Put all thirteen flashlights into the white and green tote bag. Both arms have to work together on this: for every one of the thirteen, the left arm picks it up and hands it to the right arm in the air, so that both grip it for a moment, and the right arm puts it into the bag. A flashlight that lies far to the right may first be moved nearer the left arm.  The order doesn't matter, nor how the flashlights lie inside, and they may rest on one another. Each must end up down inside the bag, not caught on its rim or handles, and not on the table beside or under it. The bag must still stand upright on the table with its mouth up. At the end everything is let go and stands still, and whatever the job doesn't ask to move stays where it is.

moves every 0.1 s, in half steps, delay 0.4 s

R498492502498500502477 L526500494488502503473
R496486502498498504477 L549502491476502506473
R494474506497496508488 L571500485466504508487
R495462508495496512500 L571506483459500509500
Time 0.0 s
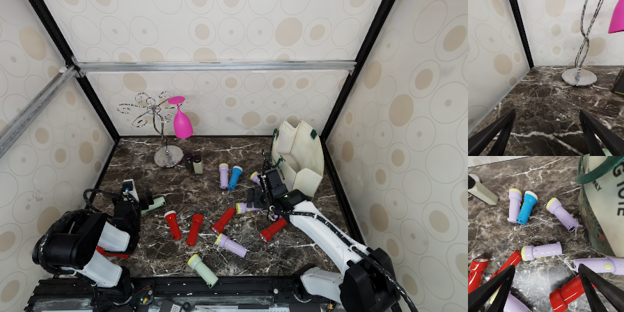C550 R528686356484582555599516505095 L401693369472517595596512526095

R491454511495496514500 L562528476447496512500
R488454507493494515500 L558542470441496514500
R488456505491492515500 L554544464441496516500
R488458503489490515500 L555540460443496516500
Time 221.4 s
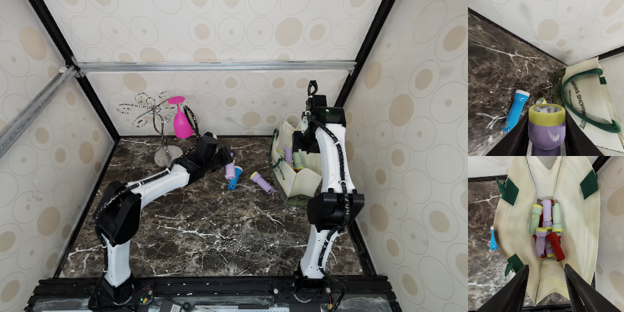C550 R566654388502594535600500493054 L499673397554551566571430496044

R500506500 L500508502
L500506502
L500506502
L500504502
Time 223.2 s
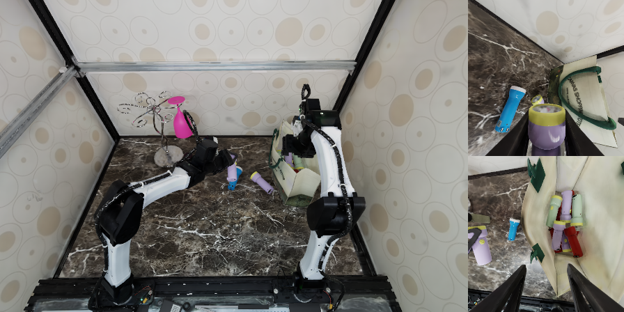C550 R553655382485594532599516499062 L501675396560548564564423497044

R415466464505494542500 L518402471513508455490
R415466464505494542500 L518402469513510455490
R415464466505494542500 L518402467513510455490
R414464468505494542500 L518396467513510455490
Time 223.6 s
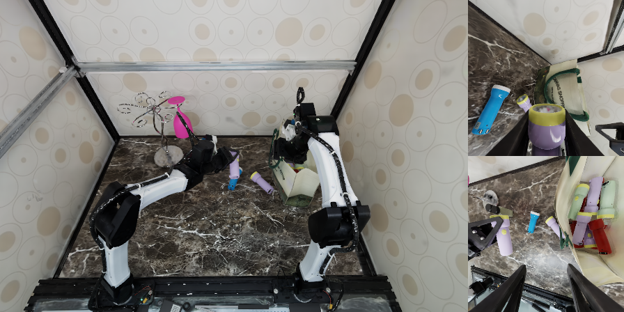C550 R541653375468590530594533503062 L504668395568535564550414495044

R412468472505494542500 L516394465513510455490
R412474476507496540500 L515394463513510455490
R419486490506498534500 L508408467513508463490
R432494505508500526500 L502424474512506473490
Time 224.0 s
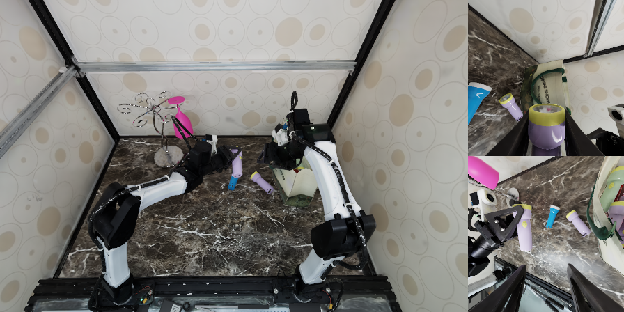C550 R528651369451583528587549506062 L507662393574523563535407492044

R445496516507500520500 L496436478511504481490
R465492518507502514500 L494446478509504485490
R473492518507502510500 L494450478507504487490
R479498515507502508500 L494452478507504489490
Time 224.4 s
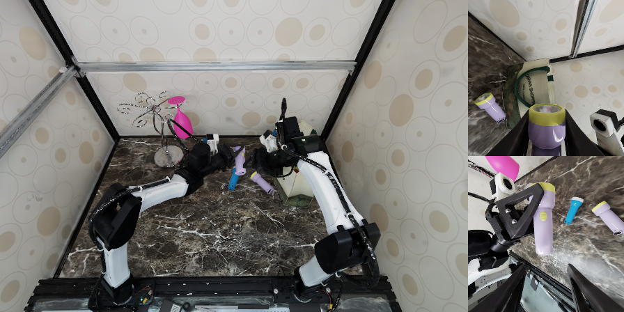C550 R515651364438574526578562508062 L509655391579510561520403490044

R479506513504502506500 L497456482507502491490
R481508513 L499468488508502493490
R483502515 L502488494
R485504515 L502508500
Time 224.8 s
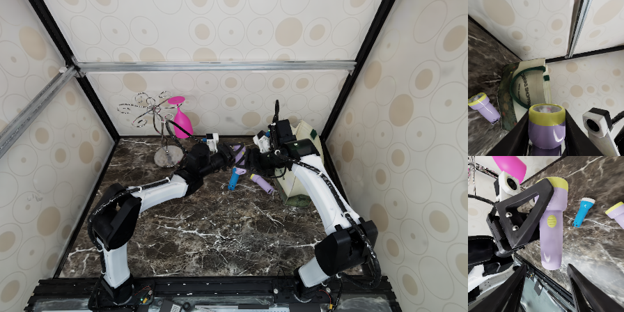C550 R510652365434570527575566509062 L509653390579506561516402489044

R487508515 L500516502
R489512515 L500514502
R493508515 L500510504
R497506514 L500508504
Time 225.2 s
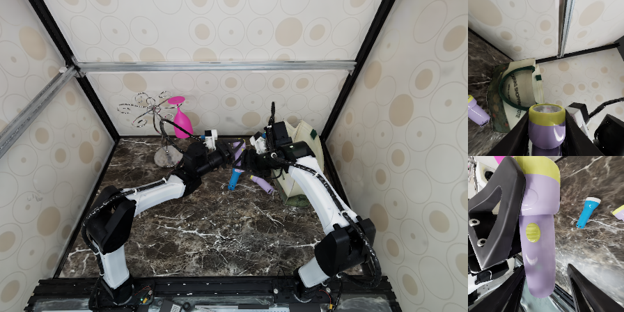C550 R507654366433569527573567510062 L509646388580500560512402484044

R499506514 L500508504
R501508512 L500508504
R501508512 L500508504
R501508512 L500508504
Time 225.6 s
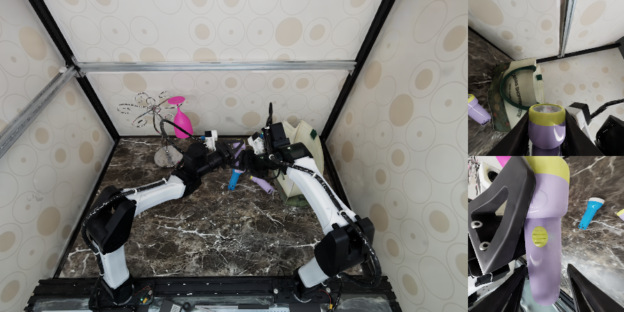C550 R505654366432568528573568511062 L509647388580500560512402484044

R501508510500502498460 L500508502
R501506508500500498460 L500506502
R500502504500500500478 L500506502
R502502504500502498487 L500504502
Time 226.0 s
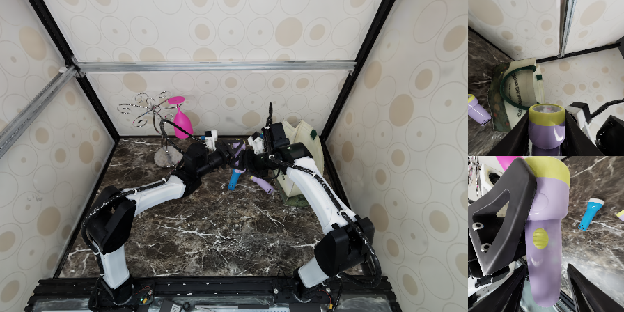C550 R505654367432568528573568511062 L509647388580500560512402484044

R502502504500502498487 L500504502
R502502504500500498487 L500504502
R502502504 L502504502
R502502502
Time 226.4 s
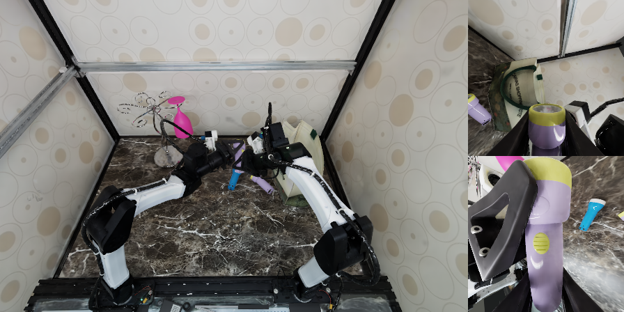C550 R505655367432568528572568511034 L509647388580501560512402485044

hold
hold
R504500500
R504500500
hold
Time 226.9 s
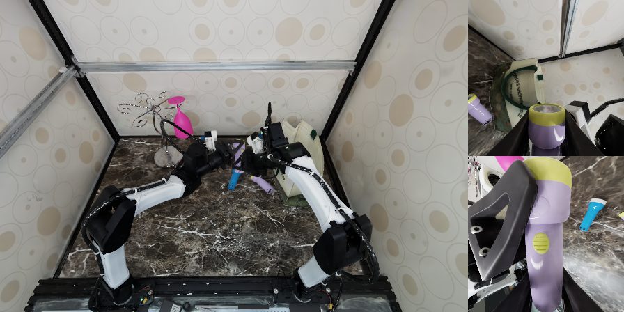C550 R504655367432568528572568510034 L509648388580501560512402485044

L502500500500500500516
L502500500500500500516
L502498500500500500512
R494486496502498506490
R492484497503498508490
R492484497503498508490
R513466507502500500490 L479498487500500500510
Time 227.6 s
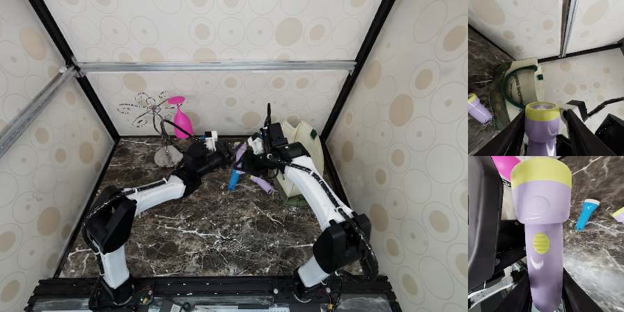C550 R506657368435571528575565509034 L509648388580501560512402485059

R531450516502502494490 L458500471500500502510
R552438524503504486490 L447514462501498512506
R566448527501506480490 L445518456504498522500
R560462524501506480490 L454528471502496526500
R559488514494506476490 L465546484500496536500
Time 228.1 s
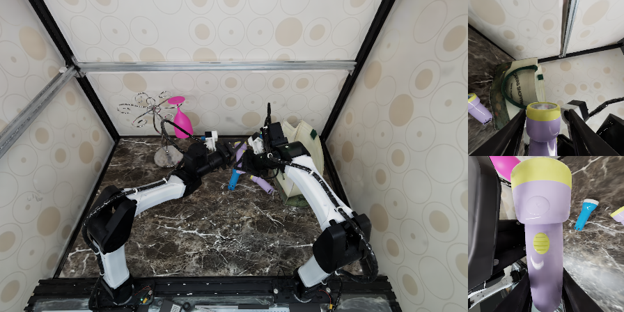C550 R506655368436571529576565509034 L509648388580502560513402486066

R561506510490506475490 L473558492499494544500
R569514515490508473490 L476568496500494554500
R578512521492510470490 L478566496502494556500
R578516521494508470490 L480554499504496558500
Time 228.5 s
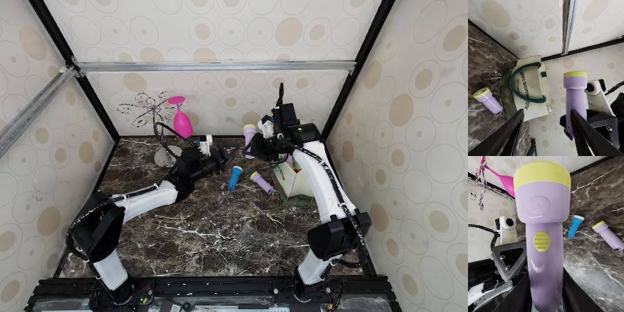C550 R514643375441573535579560510034 L504649382580506560520403484069

R576522523494508470490 L484554497504498558500
R576530521494508470490 L486562497502498560500
R576534523494508470490 L484576497498498562500
R576534525496508470490 L482592499496500564500
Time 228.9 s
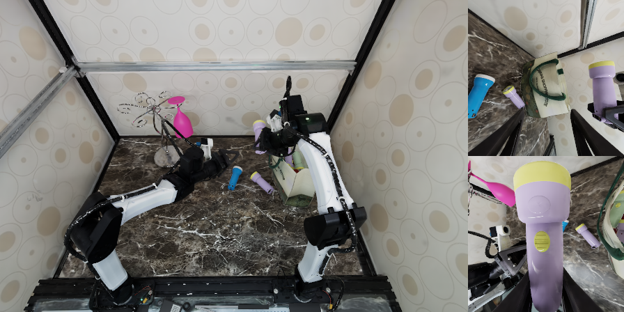C550 R524641379451579537586551505034 L502659382576525561542411485069

R576532527496510470490 L480600497495500567500
R576532529498510472490 L476598498493502567500
R576532531498510472490 L476592496492502565500
R576532531500510472490 L476586496492504565500
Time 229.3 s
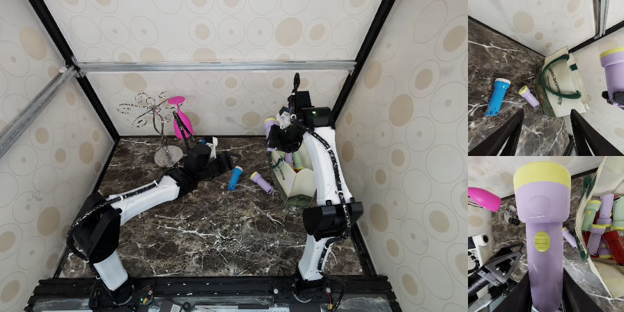C550 R535643383463585539592539501034 L503663382568540561562424481069

R576530533500510472490 L474586494492506565500
R577528535502510472490 L471588492490506565500
R577526541504510472490 L469588490491508567500
R556520532505508480490 L467570490491504551500
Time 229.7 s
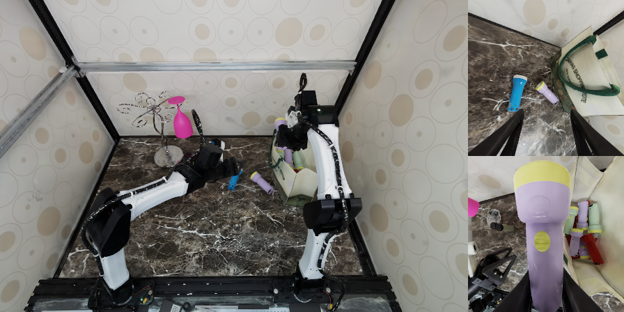C550 R546647388476588540596528496034 L503674383556558559580444480069

R552516532505506480490 L467564488491504549500
R548516531505506482490 L465558490491504545500
R548520531503506482490 L472552494493504543500
R540516525503506486490 L471546492492502535500
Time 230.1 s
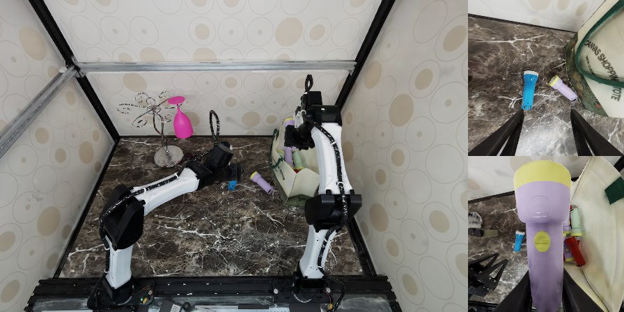C550 R556650391488590541598517492034 L504683383542572556591466476069

R536516522501506488490 L469544488492502533500
R531514520501506488490 L471540490492502529500
R531516520501506488490 L474536494492500529500
R531516520501506490490 L475536492492500527500
